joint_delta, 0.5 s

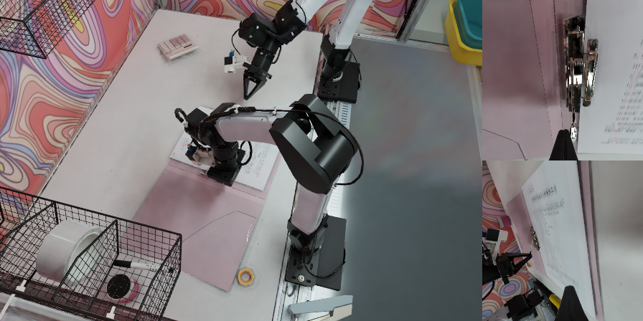R joints 26 79 33 -5 -32 57, 249 -83 83, 24 72 -66, -23 -61 -76, 0. L joints -27 95 57 -55 1 -16, 231 187 44, -6 2 -100, -17 -99 -1, 0. Camera 101 560 810, 13 -49 -86, -97 -25 0

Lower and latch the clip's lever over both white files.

L496485514495494489500
